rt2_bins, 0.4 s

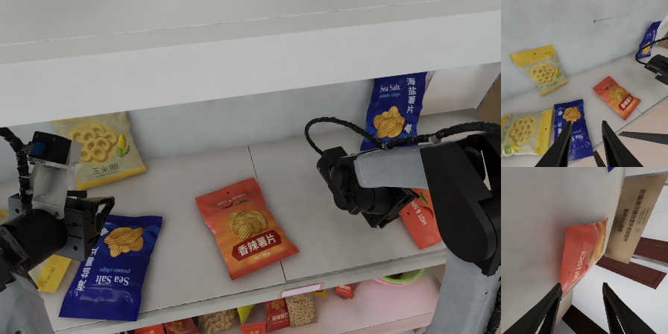R 326 -297 58, 16 -84 -52, 19 -49 85, 56. L 233 265 278, 80 -29 -52, -33 -94 1, 41. Camera -63 69 682, 64 -5 -76, -8 -100 0

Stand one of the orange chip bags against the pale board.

0 128 132 106 115 121 131 102 128 128 128 128 128 128 145
